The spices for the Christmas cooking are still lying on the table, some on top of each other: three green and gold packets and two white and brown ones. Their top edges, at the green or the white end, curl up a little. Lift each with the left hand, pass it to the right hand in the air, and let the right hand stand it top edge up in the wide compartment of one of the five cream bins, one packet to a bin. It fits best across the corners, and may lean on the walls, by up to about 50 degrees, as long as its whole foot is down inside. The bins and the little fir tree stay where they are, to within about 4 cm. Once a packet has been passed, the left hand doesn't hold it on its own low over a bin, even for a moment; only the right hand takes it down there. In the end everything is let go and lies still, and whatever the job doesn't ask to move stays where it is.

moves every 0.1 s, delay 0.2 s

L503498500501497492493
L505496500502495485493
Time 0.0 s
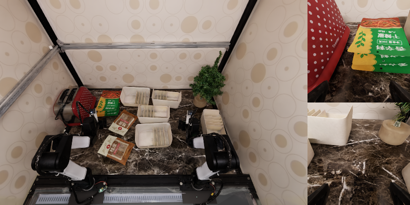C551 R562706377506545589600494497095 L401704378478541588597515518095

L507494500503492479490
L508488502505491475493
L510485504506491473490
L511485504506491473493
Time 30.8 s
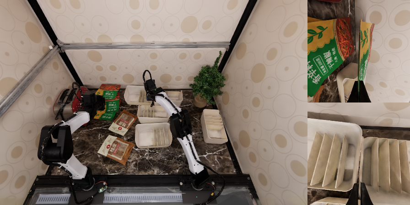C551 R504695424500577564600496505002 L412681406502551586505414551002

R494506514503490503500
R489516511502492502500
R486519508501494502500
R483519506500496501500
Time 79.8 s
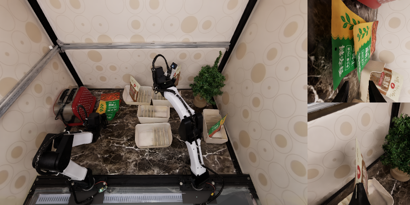C551 R534645423553529580579519441000 L413702383495551586501414551031

R500497500 L492500505501496500500
R500498500 L494501502500497500500
L496500501
hold
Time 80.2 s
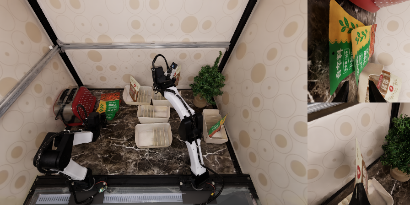C551 R534645423553529580578519441000 L411702385492551586499414551031

hold
hold
L501502499
L501502499
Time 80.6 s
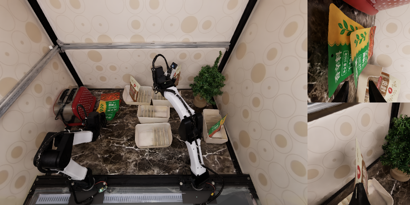C551 R534645423553529580578519441000 L411701385491550586498414550031

L501502499
L501502499
L501502499
L501502499
hold
R502503500502502500500 L500503505500500500500
R504507500504504500500 L499505510501499500500
R504519500503504500500 L498507514
R504528499502503500500 L497505516
R503529499503502501500 L496503518504499500500
R503525498505501502500 L495502519504499500500
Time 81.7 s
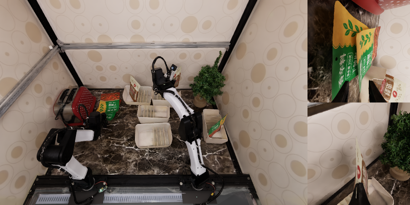C551 R534650424555528578577518439000 L411705387491552585498415553031

R503518498508501503500 L496503520503500500500
R502514498510501504500 L497503520
R504508496512501507500 L497503520
R506505495513500508500 L498503521502501500500
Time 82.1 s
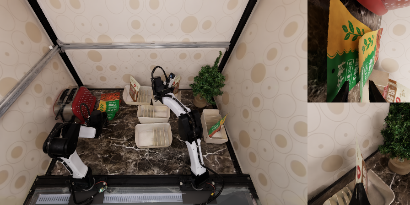C551 R535667424556531577577514438000 L409709392490552585498415552031

R511506489512500509500 L498500522
R514508486511500509500 L498498524
R514505487510500508500 L499497516502501500495
R513504490508500506500 L500500508501502501495
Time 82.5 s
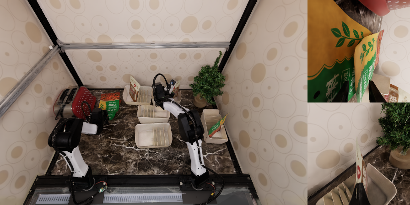C551 R536677421555529578576520438000 L408711398489552585497414552031

R510504493505500504500 L501502501500502501471
R508506494502500502500 L501501500500502501473
R506505495500499501532 L501500501500502501490
R505505495499499501532 L501510495496502500500
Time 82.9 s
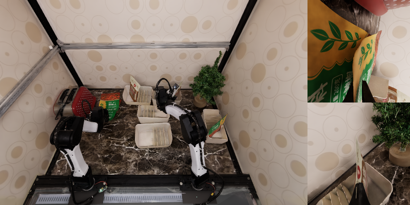C551 R539678419555526579574528439000 L408709402489549586497413549007

R503503495499499500521 L501510494495501500500
R500500496 L501510494496501500500
R498500496 L500510494496501500498
R498500496 L500510494496501500498
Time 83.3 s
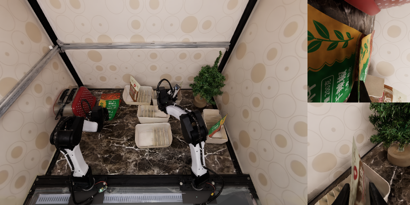C551 R541680418556526579573528438031 L408708403489547587498412547003

R498498497 L500499495496500500498
R498495498 L500488495496500500498
R491486488 L500477496497500500498
R484481478 L500469497
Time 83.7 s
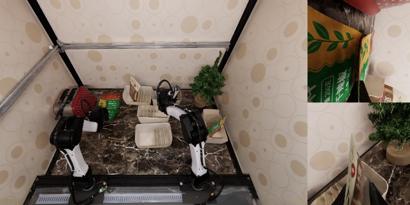C551 R541681417556527579574527438031 L408708403489548587498412548003

R485485479 L500472500
R481486474499499499500 L499467503
R483490471497500497500 L499460506504500500498
R488496473496501496500 L499459507505499500498
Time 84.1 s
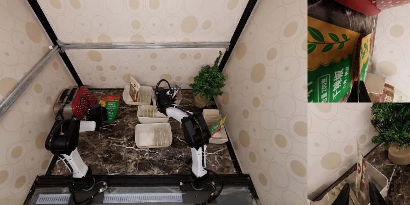C551 R537674413552525581575532442031 L408705400489554583498416554003

R484493472497498493500 L500448506508500500498
R481492470497495491500 L500438505511502501498
R477491467497492489500 L500427504513503502498
R473485468499490488500 L504419505516505504498
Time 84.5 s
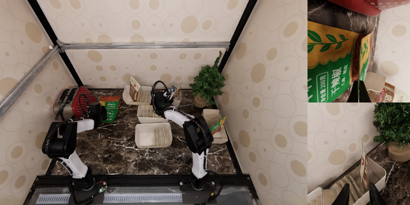C551 R531670405549525583578530445031 L408702398490559580499419559003

R482487479500493490500 L504427511517504503499
R483487480500493490500 L507423512520505504499
R490493489499496492500 L506429516521504503499
R485492482499494490500 L509418515523505504499
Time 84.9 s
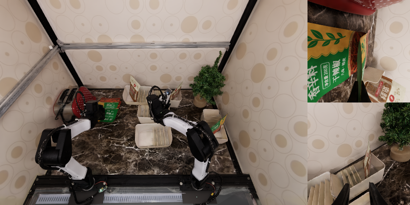C551 R523666396541522588586524454031 L409695394492562578503422562002

R487494487499496492500 L508421518524504503499
R492497491499498494500 L506425520524503502499
R498499497499501496500 L505430522524501501499
R501501499499501496500 L505434522523501500499
